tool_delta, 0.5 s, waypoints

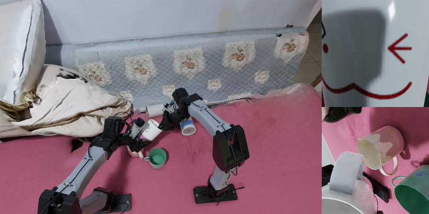R -26 741 386, -75 63 -22, 66 75 -9, 7. L -94 753 347, 74 58 34, 52 -18 -84, 66. Camera 952, -2 82 57, 100 3 0

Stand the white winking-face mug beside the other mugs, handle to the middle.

R500502500499500500493 L502500499500500499526
